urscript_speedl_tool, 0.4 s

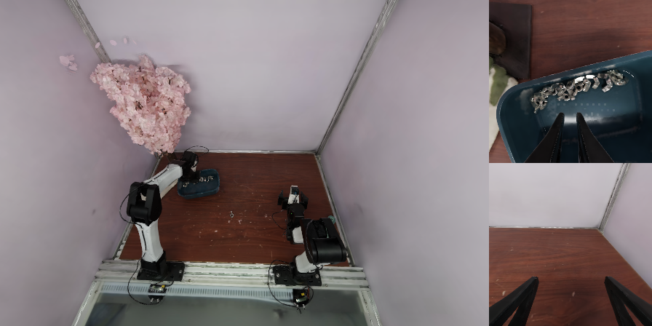R 245 820 456, 16 22 96, 99 -7 -15, 93. L -315 858 575, -4 94 33, 100 6 -4, 20. Camera 930, -1 77 63, 100 1 0

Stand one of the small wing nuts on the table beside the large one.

speedl(in_tool([0.000, 0.000, 0.000, 0.00, 0.00, 0.00]), a=5) # right
rq_move(2) # right
speedl(in_tool([-0.010, -0.003, 0.028, 0.00, -0.01, 0.01]), a=5) # left
rq_move(203) # left
